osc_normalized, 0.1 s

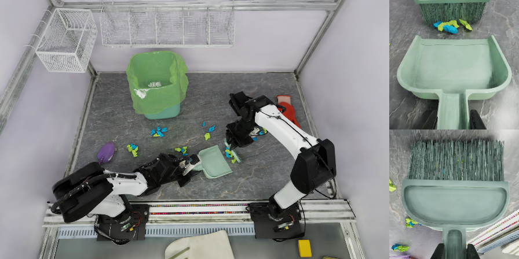R 237 -127 134, -15 29 -95, -90 -45 1, 22. L 168 15 47, 35 -75 -56, -91 -42 0, 26. Camera -124 31 935, 48 -2 -88, -2 -100 1

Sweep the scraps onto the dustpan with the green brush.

[-0.021, 0.041, 0.003, 0.004, -0.001, 0.007, 1.00, 0.000, 0.000, 0.000, 0.000, 0.000, 0.000, 1.00]
